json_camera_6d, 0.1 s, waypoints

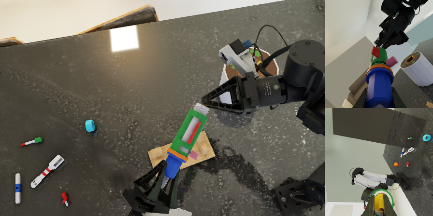R 91 -14 556, -98 15 15, 18 17 97, 13. L 13 121 553, 48 -88 5, 75 44 49, 30. Camera 844, -8 -38 -92
{"right": {"position": [0.091, -0.014, 0.556], "rotation": [-0.122, -0.973, 0.197, 0.180, 0.173, 0.968], "gripper": 0.013}, "left": {"position": [0.013, 0.121, 0.553], "rotation": [0.454, 0.193, -0.870, 0.754, 0.437, 0.490], "gripper": 0.030}}

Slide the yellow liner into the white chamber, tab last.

{"right": {"position": [0.092, -0.008, 0.562], "rotation": [-0.116, -0.971, 0.208, 0.181, 0.185, 0.966], "gripper": 0.012}, "left": {"position": [0.014, 0.122, 0.554], "rotation": [0.460, 0.194, -0.867, 0.751, 0.436, 0.496], "gripper": 0.000}}
